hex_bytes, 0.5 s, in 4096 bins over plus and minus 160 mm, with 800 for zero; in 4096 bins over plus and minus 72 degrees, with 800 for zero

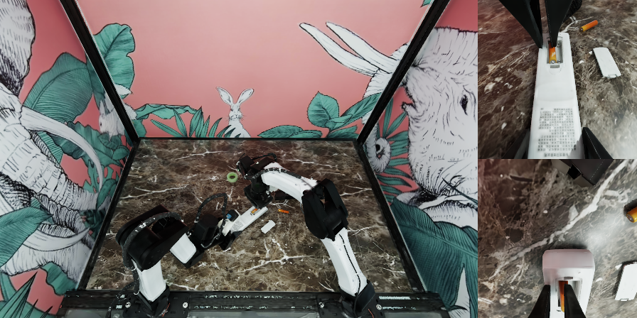R 71 867 470, -1 100 0, 62 0 -79, 12. L -16 887 383, 65 54 54, 64 1 -77, 48. Camera 903, 0 77 63, 100 0 0

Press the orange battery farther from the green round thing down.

80D80E6A78058617E8DF28017F8804800800800F43
